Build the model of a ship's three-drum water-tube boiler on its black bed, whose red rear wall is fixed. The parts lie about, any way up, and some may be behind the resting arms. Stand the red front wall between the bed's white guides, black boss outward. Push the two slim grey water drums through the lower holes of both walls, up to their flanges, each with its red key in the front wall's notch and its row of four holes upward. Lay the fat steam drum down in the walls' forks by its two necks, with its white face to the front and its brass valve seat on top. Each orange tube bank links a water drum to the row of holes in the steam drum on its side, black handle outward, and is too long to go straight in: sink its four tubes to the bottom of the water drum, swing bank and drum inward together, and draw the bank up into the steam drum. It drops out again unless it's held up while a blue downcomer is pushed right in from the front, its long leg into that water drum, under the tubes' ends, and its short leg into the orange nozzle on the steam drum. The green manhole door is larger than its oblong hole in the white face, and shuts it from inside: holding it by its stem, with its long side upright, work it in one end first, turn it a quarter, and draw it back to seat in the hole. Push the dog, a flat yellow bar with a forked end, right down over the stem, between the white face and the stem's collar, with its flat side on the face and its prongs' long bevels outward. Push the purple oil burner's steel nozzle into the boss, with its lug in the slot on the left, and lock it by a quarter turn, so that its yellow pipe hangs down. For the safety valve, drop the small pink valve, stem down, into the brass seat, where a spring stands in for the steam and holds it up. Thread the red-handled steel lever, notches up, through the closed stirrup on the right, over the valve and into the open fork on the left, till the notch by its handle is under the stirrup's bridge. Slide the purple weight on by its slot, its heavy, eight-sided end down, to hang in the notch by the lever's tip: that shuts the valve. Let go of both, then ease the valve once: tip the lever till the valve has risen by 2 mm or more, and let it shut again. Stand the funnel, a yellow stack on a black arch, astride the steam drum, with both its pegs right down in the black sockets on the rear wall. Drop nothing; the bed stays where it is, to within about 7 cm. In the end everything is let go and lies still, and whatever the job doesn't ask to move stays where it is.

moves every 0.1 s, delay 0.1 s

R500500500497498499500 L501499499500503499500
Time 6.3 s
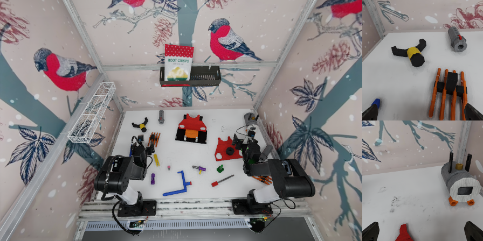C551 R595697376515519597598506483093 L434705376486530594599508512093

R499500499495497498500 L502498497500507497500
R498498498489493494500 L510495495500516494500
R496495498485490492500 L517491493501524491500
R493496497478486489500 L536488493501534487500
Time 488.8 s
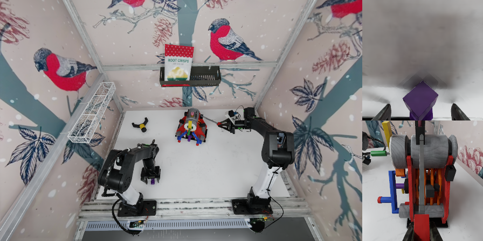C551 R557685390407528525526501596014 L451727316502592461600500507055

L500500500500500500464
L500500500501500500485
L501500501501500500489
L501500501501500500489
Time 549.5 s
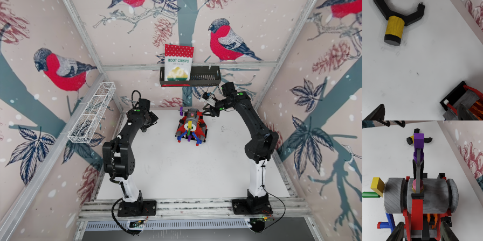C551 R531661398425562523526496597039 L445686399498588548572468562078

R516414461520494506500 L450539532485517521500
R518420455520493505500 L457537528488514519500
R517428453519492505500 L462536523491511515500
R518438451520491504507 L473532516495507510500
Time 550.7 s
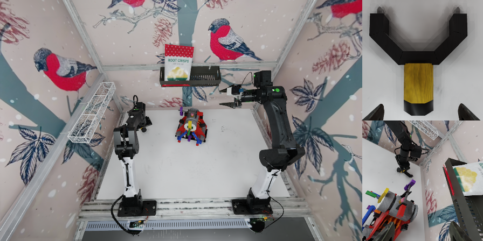C551 R547623385411532531507441581059 L425716415484594530588500547079

R508582534491495504500 L493494507503499501500
R508577526491496504500 L493495506503499501500
R507573521491497504500 L493494506503499501500
R506565514491497504500 L493495506
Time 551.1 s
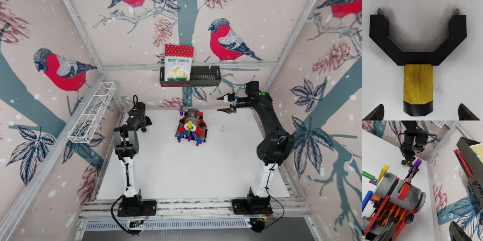C551 R550649398408532524504448585059 L425716415484594531588500547079

R505558509491498504500 L494495505
R503546504492498503500 L494495505
R503538501492498503500 L494495505
R502527499493499503500 L494495505
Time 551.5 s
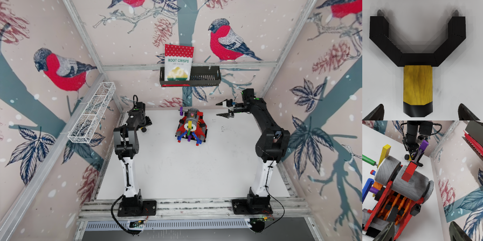C551 R552662402407531521504450587059 L425716415484594531588499547079

R501523497492499502500 L494495505
R501520496492500502500 L494495505
R501518496491500502500 L494495505
R501519496491500502500 L494495505
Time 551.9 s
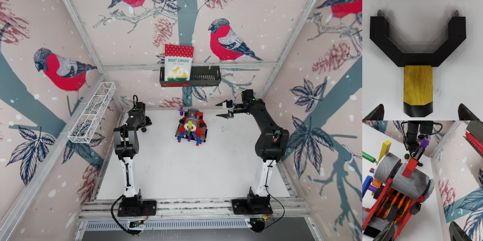C551 R552663402407530521503449586059 L425716415484594531588499547079

R501518495491500502500 L495495504
R501518496491500502500 L497497504
R501519495490500502500 L500499502
R501519495490500502500
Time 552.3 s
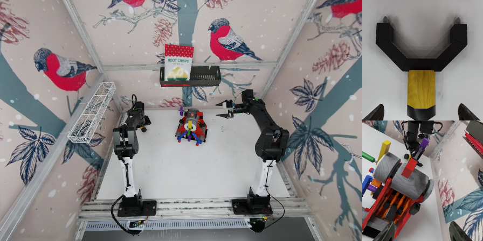C551 R552663402407529521503449586059 L423715416483593533588499548079

R501519495490500502500
R501519495490500502500
R501519495490500501500
R501519495490500501500
R501517496491500501500
R501516496492500501500
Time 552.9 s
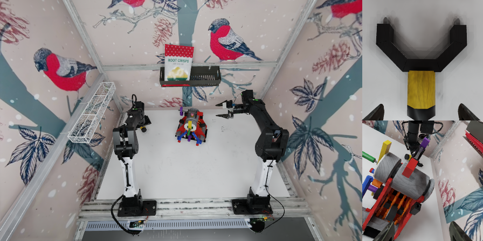C551 R552664402407529521503449586059 L423714416483593533588499548079

R501516496492500501500
R501516497492500501500
R501516497492500501500
R501516497492500501500
R501515496492500501500
R501515496492500501500
R500514497493500501500
R500511497494500501500
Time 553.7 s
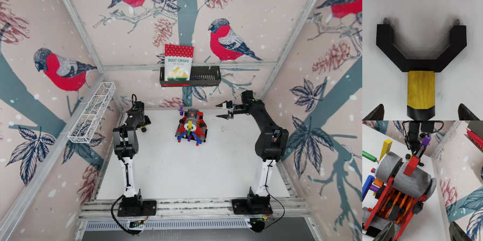C551 R552665402407529520504451587059 L423714416483593533588499548079

R500510497495500501500
R500510497495500501500
R500510497495500501500
R500508497495500501500
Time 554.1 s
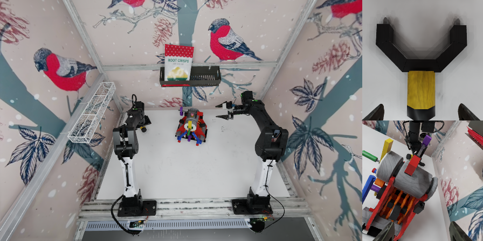C551 R552666402407529520504452588059 L423714416483593533588499548079

R500508498495500501500
R500507498495500501500
R500507498495500501500 L499506502
R500507498495500500500 L498513504
R500507498496500500500 L497519506
R500507499496500500500 L497521507
R500506499497500500500 L496520507
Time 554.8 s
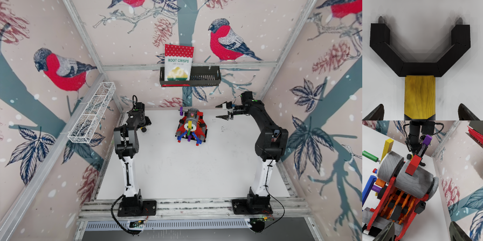C551 R552666402406529520504453588059 L423719418483593533588499548079

R500506499497500500500 L495517507
R500506499497500500500 L495512507
R500506499497500500500 L494509507
R500506499497500500500 L494505505
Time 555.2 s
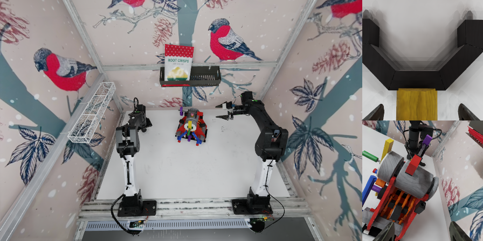C551 R552666402406529520504453588059 L423725419483593532588500548079

R500506499497500500500 L495502503
R500505499 L495500501
R500503499 L495499501
L495500500
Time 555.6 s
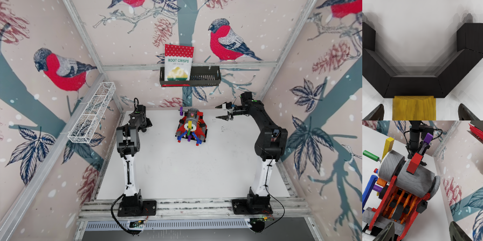C551 R552667401406530519504455589059 L423726420483593533588499548079

L495500500
L495500499
L495501499
L495501499
L495501499
L495501499
L495501499
L496501499
L498501499
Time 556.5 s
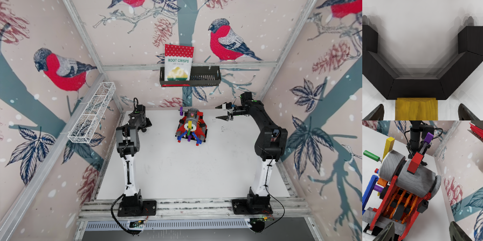C551 R552668401406530519504456590059 L422725420482593533588499548079

hold
hold
hold
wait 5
L501500499499501500460
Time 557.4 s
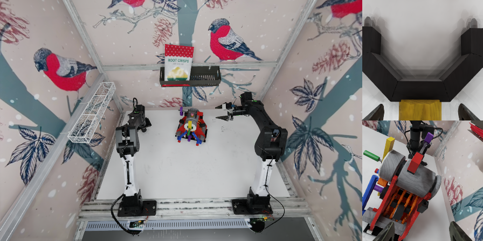C551 R552668401406530519504456590059 L421725420482593533588499548079

L501500499499501500460
L501500499499501500464
L501500499499500500485
L501500499499500500488
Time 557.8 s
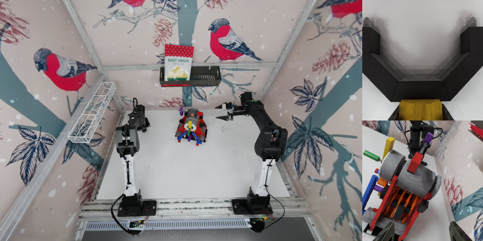C551 R552668401406530519504456590059 L421726420483593533588499548038

L501500499500500500488
L501500499499500500488
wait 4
L501492499
L501483499
L502473496500490500490
L503464494501480500490
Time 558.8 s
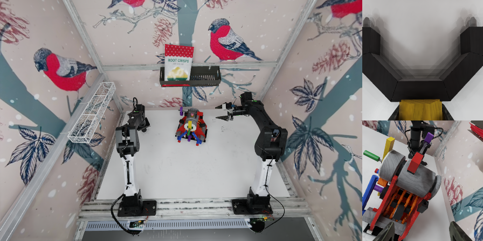C551 R552668401406530519504456590059 L421724420483593532588500548038

L507459483502467500490
L511457473501457501490
L513467465501452501490
L511469463502450502490
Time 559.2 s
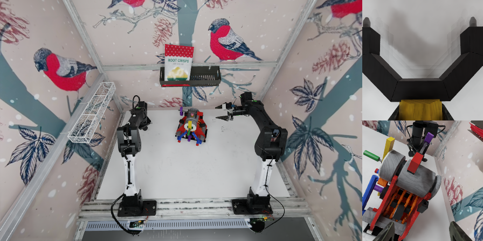C551 R552668401406530519504456590059 L425718416476594524572500570038

L503482470503454503490
L498492477503458503490
L492503487503470504490
L491518491502481504490
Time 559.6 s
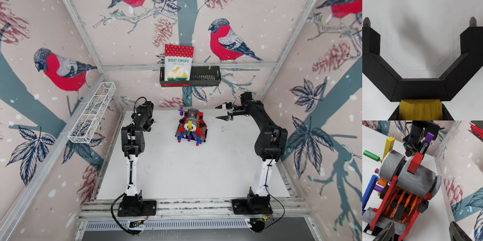C551 R552668401406530519504456590059 L429715410469594514539499592038

L493523491500490504490
L494521493499494504490
L494511497500496504490
L494503499501497504490
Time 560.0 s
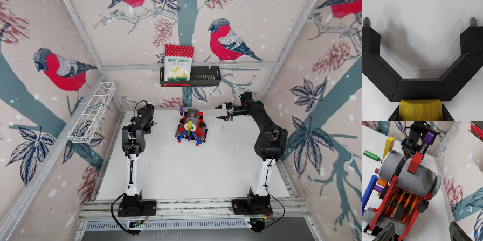C551 R552668401406530519504456590059 L429722408468594510529500596038

L494500497501497504490
L494499496500498504490
L494499495499498504490
L494498494499498504490
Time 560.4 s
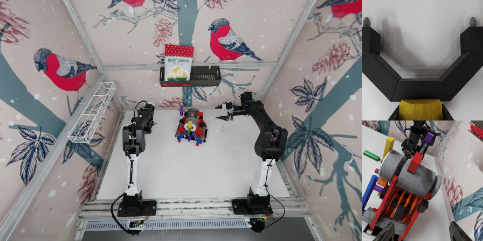C551 R552668401406530519504456590059 L429722409468594511529498596038

L494498494499498504490
L494498494499498504490
L494498494499498504490
L494498494499498504490
L495498495499498504490
L497497497500499503490
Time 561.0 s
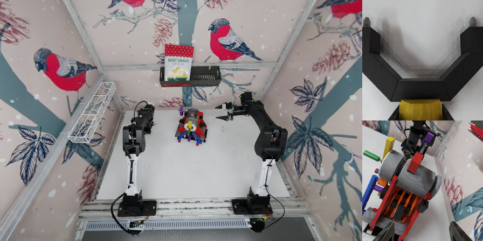C551 R552668401406530519504456590059 L428723408466594510528499596038

L498496498
L499497498
L500496499
L500495500
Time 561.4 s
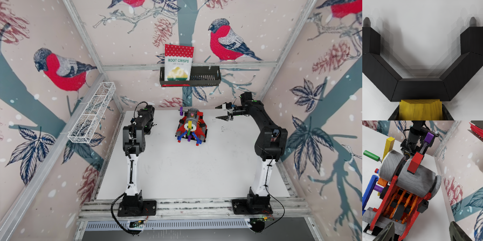C551 R552668401406530519504456590059 L427723407465593509527501596038

L500494501
L501494501
L501494501
L500494501
L501494501
L501494501
L501494501
L501494501
L501494501
L501498501
L501502501
L501504501
L501505501502501500490
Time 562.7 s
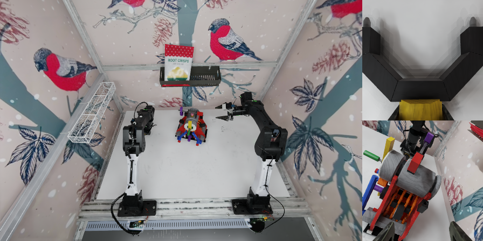C551 R552668401406530519504456590059 L427724407464593509527501596038

L501503502
L501501502
hold
hold
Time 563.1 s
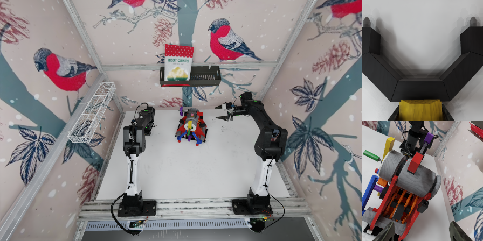C551 R552668401406530519504456590059 L427725407463592510527500596038

hold
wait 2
L502500501
L502500501
hold
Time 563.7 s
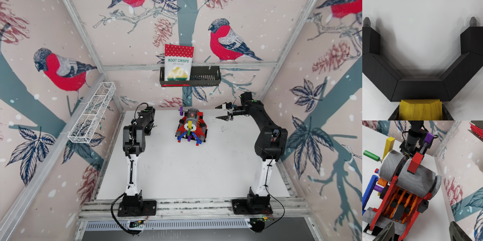C551 R552668401406530519504456590059 L427725407463592511527500596038

hold
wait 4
L500496501
L498492501501500501490
L497490501
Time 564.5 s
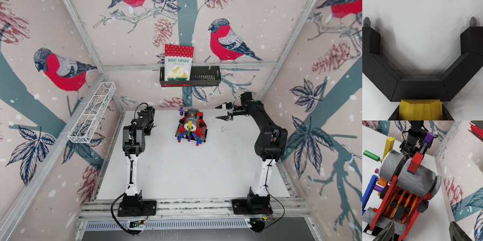C551 R552668401406530519504456590059 L427725407464593511528500596038

L497488501
L498488501501500502520
L498488501501500502520
L497488501501499502514
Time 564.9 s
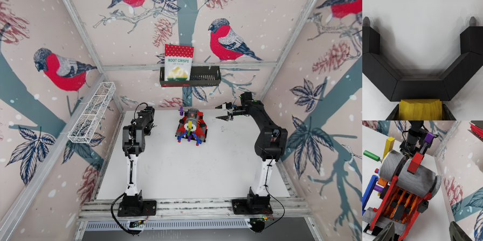C551 R552668401406530519504456590059 L427725407464593511528499596049

L497488500
L496488500501499503500
L496488500501499503500
L499480499501499503500
L502472497500499503500
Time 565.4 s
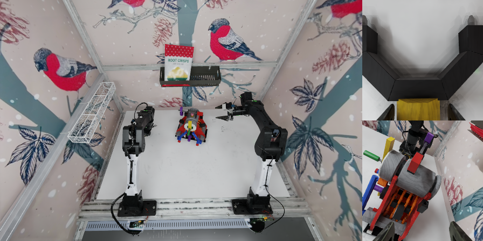C551 R552668401406530519504456590059 L427726408465593511528499596056

L505466496500499503500
L507461497501500503500
L505463497499506504500
L504466496497512505500
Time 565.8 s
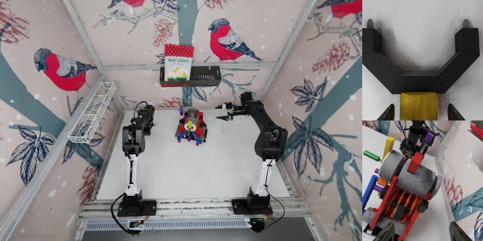C551 R552668401406530519504456590059 L428722408465593511528499596056

L503468497493524506500
L502467498490534507500
L503466497487543508500
L504467496485548508500
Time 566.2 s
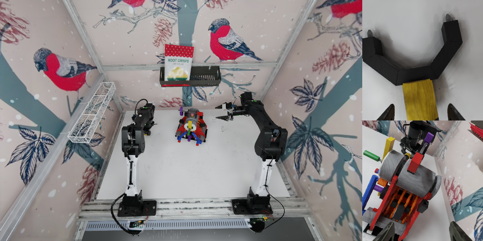C551 R552668401406530519504456590059 L429717407466593513549506587056

L505469496483551509500
L506473494482553509500
L507476494482554509507
L507476495483554509506
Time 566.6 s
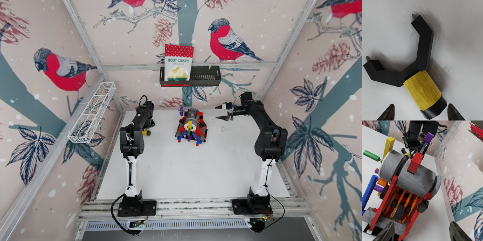C551 R552668401406530519504456590059 L430712407468594515582519553057

L508476495483554509508
L508477495483554509505
L508480495483554509508
L508480496484554508506
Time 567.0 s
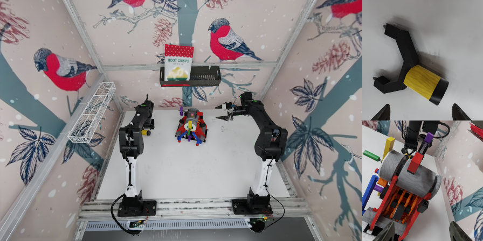C551 R552668401406530519504456590059 L432710406471595515596529502067

L509480498485554508508
L509480499485554507505
L509482499485554507506
L509486499485554507500
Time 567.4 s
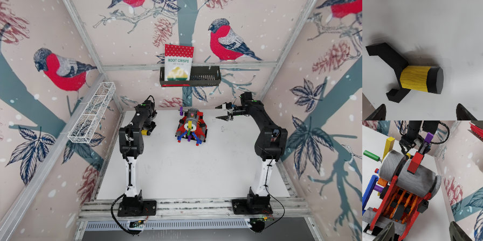C551 R552668401406530519504456590059 L433709405474596514582530451076

L508494497483554508500
L508499496482554508500
L508504497482553507500
L507510497481552507500
